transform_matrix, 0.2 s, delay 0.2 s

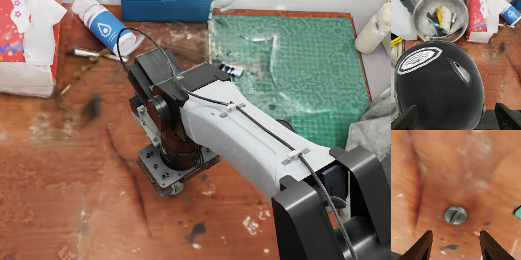R 291 -72 43, -2 -1 -100, 53 -85 0, 58. L 281 279 299, 47 2 -88, 1 -100 -2, 92. Camera 8 0 798, 43 -13 -89, -6 -99 11
right matrix: 0.848 0.530 -0.018 0.291 0.530 -0.848 -0.012 -0.072 -0.021 0.001 -1.000 0.043; gripper: 0.058
left matrix: 0.883 0.010 0.469 0.281 0.001 -1.000 0.020 0.279 0.469 -0.017 -0.883 0.299; gripper: 0.092

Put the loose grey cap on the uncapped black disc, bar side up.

right matrix: 0.849 0.528 -0.016 0.290 0.528 -0.849 -0.010 -0.070 -0.019 0.000 -1.000 0.039
left matrix: 0.883 0.008 0.470 0.281 -0.001 -1.000 0.020 0.279 0.470 -0.018 -0.882 0.300
